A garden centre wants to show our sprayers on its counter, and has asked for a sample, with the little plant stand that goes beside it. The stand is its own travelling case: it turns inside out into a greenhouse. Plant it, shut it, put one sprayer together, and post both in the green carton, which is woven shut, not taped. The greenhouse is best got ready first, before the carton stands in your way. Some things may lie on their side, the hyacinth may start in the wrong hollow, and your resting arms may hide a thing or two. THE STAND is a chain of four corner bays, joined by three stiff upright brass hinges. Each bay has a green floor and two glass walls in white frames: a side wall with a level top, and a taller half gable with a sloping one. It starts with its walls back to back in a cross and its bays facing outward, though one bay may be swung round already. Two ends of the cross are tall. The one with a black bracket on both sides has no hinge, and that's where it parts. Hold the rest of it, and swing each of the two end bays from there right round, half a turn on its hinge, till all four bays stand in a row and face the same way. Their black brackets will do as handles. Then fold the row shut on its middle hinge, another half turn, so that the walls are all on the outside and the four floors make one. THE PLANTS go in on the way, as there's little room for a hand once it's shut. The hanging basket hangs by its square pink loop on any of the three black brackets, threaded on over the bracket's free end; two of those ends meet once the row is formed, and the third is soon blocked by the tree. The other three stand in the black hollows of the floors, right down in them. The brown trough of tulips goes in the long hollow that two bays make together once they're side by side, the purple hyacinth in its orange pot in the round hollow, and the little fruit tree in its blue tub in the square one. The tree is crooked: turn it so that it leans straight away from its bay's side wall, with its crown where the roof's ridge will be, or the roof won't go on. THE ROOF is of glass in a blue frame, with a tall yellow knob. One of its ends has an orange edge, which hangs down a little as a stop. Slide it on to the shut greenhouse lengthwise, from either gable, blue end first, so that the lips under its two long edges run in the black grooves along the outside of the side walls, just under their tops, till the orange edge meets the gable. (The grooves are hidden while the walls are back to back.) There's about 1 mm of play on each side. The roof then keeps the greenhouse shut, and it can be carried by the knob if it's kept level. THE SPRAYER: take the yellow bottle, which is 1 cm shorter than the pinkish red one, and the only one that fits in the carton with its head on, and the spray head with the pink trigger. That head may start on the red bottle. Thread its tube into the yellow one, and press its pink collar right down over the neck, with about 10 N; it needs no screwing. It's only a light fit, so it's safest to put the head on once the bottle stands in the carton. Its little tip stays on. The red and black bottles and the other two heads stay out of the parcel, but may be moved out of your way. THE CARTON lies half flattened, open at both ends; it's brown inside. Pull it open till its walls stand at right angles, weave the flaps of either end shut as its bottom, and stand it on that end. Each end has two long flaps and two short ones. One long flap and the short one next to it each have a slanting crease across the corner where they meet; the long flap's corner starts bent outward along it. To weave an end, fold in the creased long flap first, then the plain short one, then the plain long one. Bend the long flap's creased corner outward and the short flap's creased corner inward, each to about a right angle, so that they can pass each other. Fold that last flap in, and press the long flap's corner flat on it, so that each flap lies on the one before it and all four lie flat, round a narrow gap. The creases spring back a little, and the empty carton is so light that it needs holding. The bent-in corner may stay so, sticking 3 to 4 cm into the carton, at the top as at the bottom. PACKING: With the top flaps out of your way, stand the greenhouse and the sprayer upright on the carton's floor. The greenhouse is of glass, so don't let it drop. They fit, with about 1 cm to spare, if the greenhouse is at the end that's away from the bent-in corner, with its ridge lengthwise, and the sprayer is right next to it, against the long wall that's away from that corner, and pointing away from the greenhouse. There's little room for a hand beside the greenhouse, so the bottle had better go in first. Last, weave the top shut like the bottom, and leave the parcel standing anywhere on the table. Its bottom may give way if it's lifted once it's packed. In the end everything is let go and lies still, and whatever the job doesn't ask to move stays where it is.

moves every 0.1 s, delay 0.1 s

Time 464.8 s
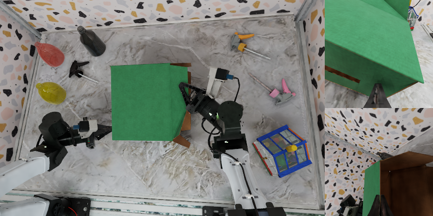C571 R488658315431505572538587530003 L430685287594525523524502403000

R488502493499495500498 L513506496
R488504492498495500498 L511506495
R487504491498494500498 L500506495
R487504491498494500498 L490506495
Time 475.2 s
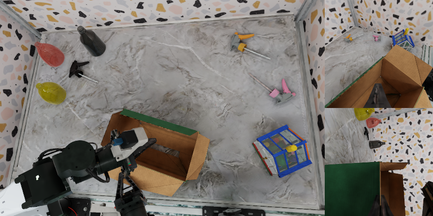C571 R445659250457519588506403524003 L474640270582543539543500410000

R500503501501502498498 L508509508502495499500
R500503501501502498498 L507506508502495499500
R500503501501502498498 L506503508502495499500
R501503501501502498498 L506501508502496498500
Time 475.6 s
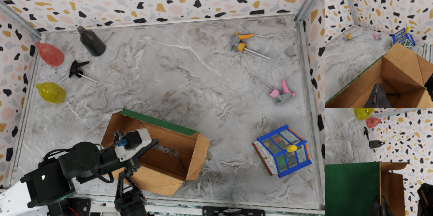C571 R445659250457518589506403523003 L475642269581544539543499410000

R501503501 L505500508502496498500
R501502500 L505501508502496499500
R501502500 L505501508502496499500
R501502500 L505501508502496499500
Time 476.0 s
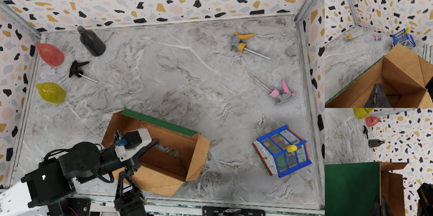C571 R445659250459518589506403522003 L475642270581543539544499410000

R501502500 L505501507502496499500
R501502500 L505501507502496499500
R500502500 L505501507502496499500
R500502500 L505501507502496499500
R500502500 L505501507502496499500
R500502500 L504501507502496499500
R500502500 L502500505502497499500
R500502500 L500499503
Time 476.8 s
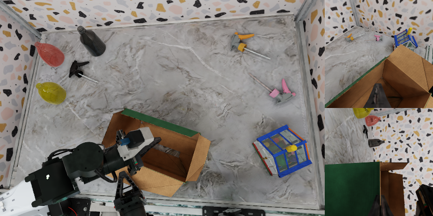C571 R445659250459518589506403522003 L476642271580542542546500411000

hold
R500502500
R500502500
R500502500
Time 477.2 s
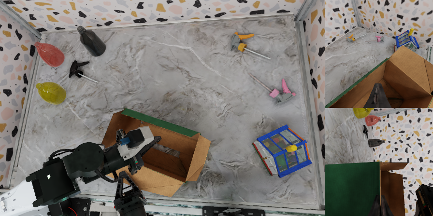C571 R445659250459518589506403522003 L476642271580542543547501412000

R500502500
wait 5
L506512504
L513524507
L518533514
L521535519
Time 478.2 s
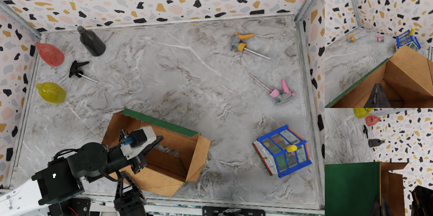C571 R445659250459518589506403522003 L479648273580542543547501412000

L519513527
L516493533
L512481536502500497500
L512477535503501496500
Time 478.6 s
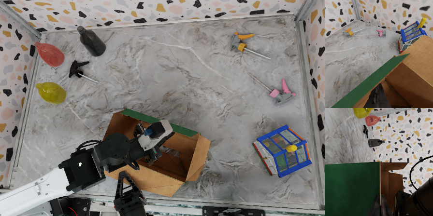C571 R445659250459518590506403522003 L484655280579544543548500412000

L507485523503502498500
L503492515
L496491503
L493488497
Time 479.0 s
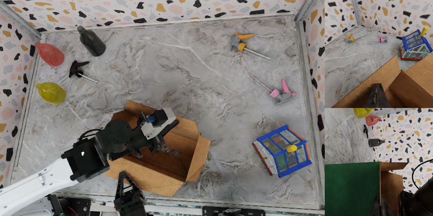C571 R445659250459518590506403522003 L486652284580543542547499412000

L490487494
L488486492
L487486491
L488488491
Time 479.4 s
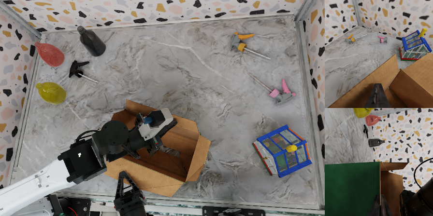C571 R445659250459518590506403522003 L485650283580541543547500412000

L489492491
L489494490
L489494490
L490493491
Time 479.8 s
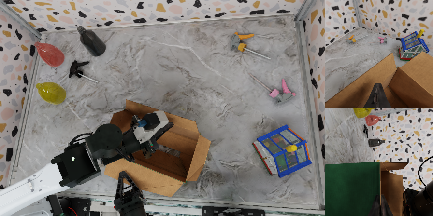C571 R445659250459518590506403522003 L483648281580541543547500412000

L492494493
L494495495
L494497496
L495497497
